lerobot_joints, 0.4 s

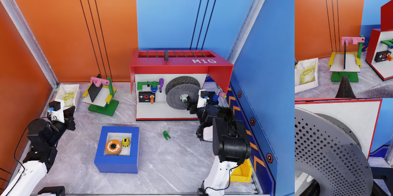R joints -7 108 40 64 -13 -1, 488 -330 157, 99 10 -6, 10 -99 -1, 74. L joints 3 52 26 22 18 2, 338 268 257, 96 -26 -8, -26 -97 -1, 0. Camera -127 -58 873, 65 -1 -76, -1 -100 0
{"right_j1.pos": -7.3, "right_j2.pos": 108.3, "right_j3.pos": 40.4, "right_j4.pos": 64.5, "right_j5.pos": -12.9, "right_j6.pos": -0.6, "right_grip.pos": 79, "left_j1.pos": 2.9, "left_j2.pos": 51.9, "left_j3.pos": 25.5, "left_j4.pos": 22.1, "left_j5.pos": 17.7, "left_j6.pos": 1.7, "left_grip.pos": 0}

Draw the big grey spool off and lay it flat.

{"right_j1.pos": -7.5, "right_j2.pos": 103.6, "right_j3.pos": 40.3, "right_j4.pos": 57.8, "right_j5.pos": -13.1, "right_j6.pos": -1.3, "right_grip.pos": 64, "left_j1.pos": 2.9, "left_j2.pos": 51.9, "left_j3.pos": 25.5, "left_j4.pos": 22.1, "left_j5.pos": 17.7, "left_j6.pos": 1.7, "left_grip.pos": 0}
